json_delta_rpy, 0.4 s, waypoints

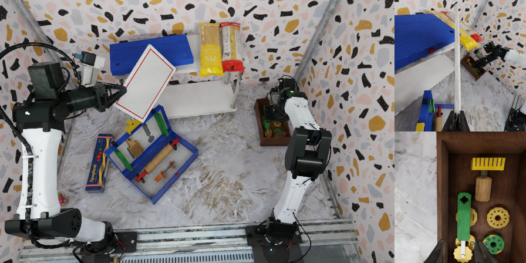R 467 -367 89, 33 6 -94, -4 -100 -7, 35. L 350 181 439, 54 -78 -33, -67 -63 39, 5. Camera -121 -12 949, 53 -3 -85, -5 -100 0

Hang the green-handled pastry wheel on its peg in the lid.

{"right": {"position": {"x": 18.2, "y": -5.5, "z": -46.9}, "rotation": {"roll": -0.4, "pitch": 0.5, "yaw": 0.0}, "grip": 0.37}, "left": {"position": {"x": 0.0, "y": 0.1, "z": -0.1}, "grip": 0.00}}
